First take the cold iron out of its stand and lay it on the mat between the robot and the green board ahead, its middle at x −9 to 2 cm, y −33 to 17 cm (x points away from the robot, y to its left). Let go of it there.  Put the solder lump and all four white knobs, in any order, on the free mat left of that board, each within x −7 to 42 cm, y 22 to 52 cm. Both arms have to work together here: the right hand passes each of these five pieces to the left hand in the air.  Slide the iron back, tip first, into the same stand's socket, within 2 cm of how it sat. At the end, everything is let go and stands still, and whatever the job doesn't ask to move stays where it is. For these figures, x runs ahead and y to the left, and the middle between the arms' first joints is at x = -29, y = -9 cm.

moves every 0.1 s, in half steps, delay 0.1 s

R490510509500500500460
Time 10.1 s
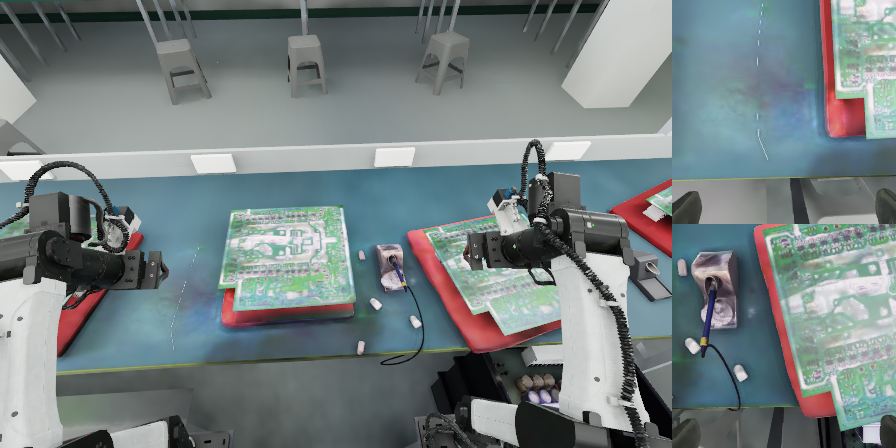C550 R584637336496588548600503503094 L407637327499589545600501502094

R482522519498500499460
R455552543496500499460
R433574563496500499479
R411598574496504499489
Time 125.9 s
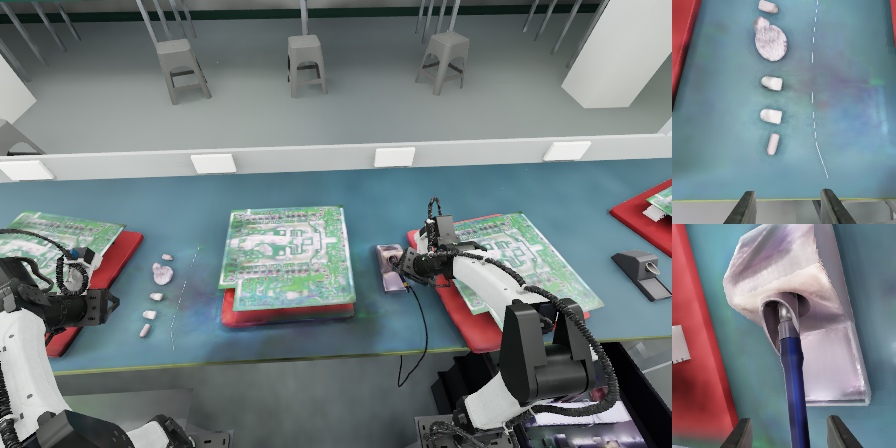C550 R549690357461584537586548481039 L382657322498584554600500504035

hold
hold
R506492496
R508484495
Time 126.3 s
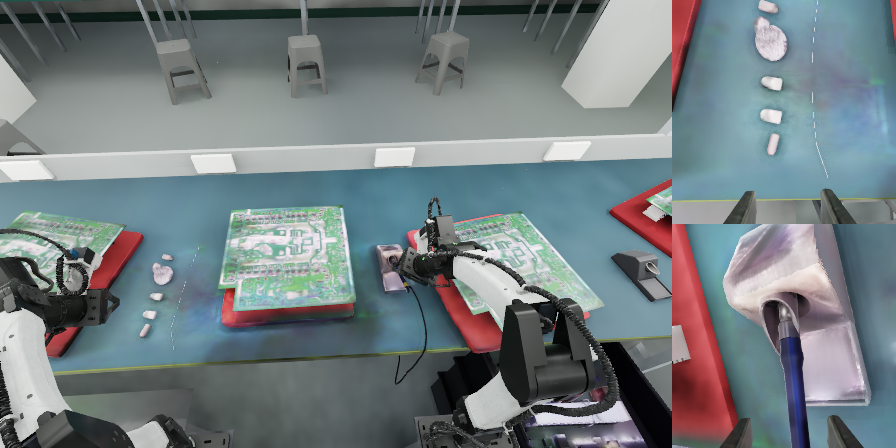C550 R549690357461584537586548481039 L382657322498584554600500504035

R514462486499498497500
R518438479500496494500
R526402469505486481500
R528372463510474467500
R528366451511466453500
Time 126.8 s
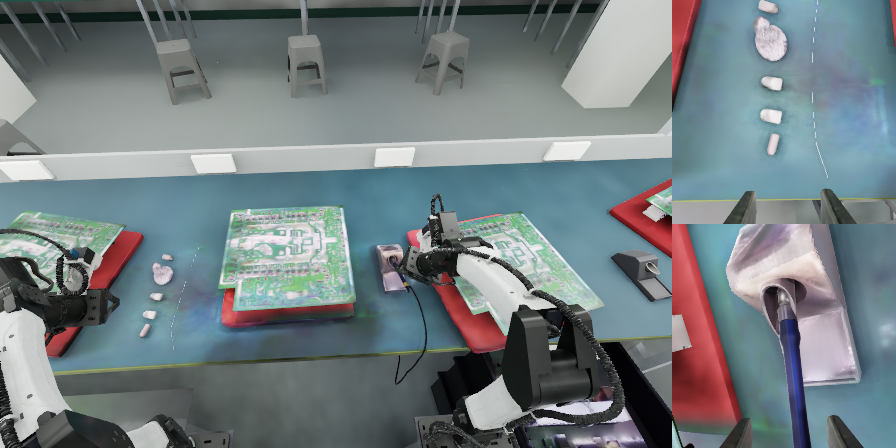C550 R551681354464586536589543484039 L382657322498584554600500504035

R529380438507460445500
R524418434501464449500
R524444441497472456500
R523470455494482470500
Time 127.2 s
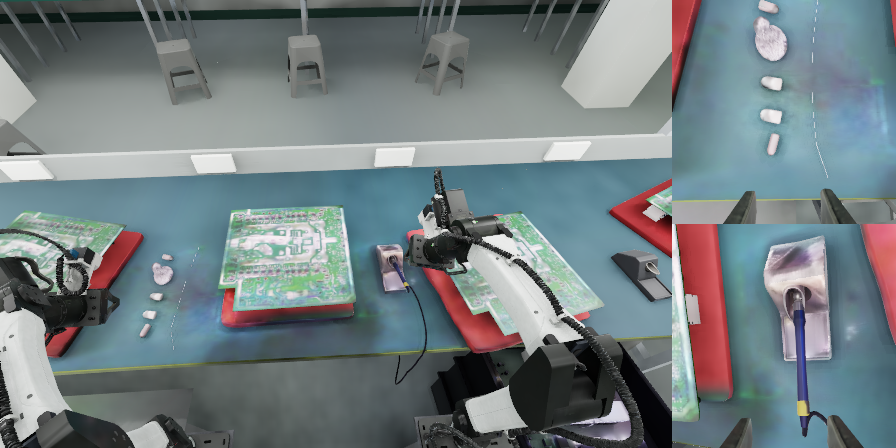C550 R554665350477590536597524501039 L382657322498584554600500504035

R518478468497490480500
R514480479500494487500
R509480486503494492500
R504478489504494495500
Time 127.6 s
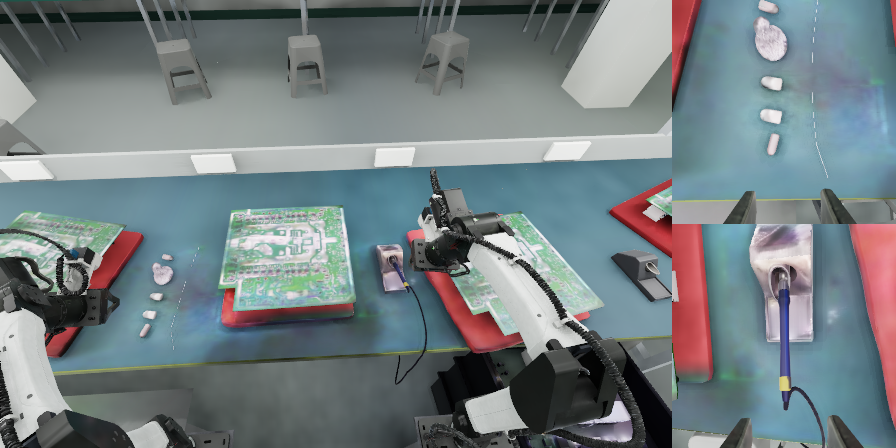C550 R556665347482593533598518503039 L382657322498584554600500504035

R503478491504496495500
R503478492504498495500
R501480496
R501490498
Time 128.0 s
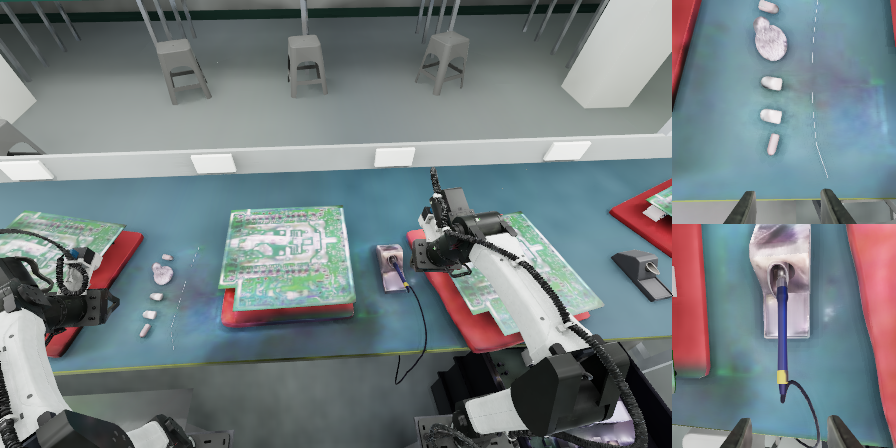C550 R556662346483593534599516505039 L382657322498584554600500504035

hold
hold
hold
hold
